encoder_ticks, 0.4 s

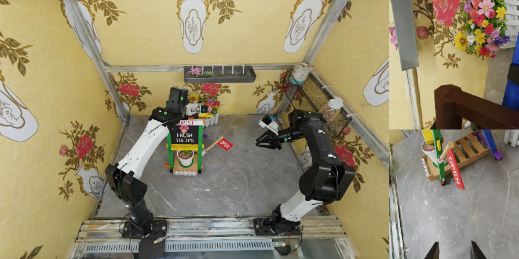R joints -13 95 95 -91 -51 -72, 304 -235 268, 14 78 -61, 88 -39 -29, 31. L joints -30 100 111 -41 -18 76, 456 114 377, 86 -12 -49, -49 1 -87, 28. Camera -140 64 889, 65 0 -76, -1 -100 -1
1895,3134,3123,1018,1465,1227,31,1709,3183,3308,1578,1845,2916,28

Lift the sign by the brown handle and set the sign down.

1895,3134,3123,1018,1465,1227,32,1690,3057,3088,1843,1810,2983,21
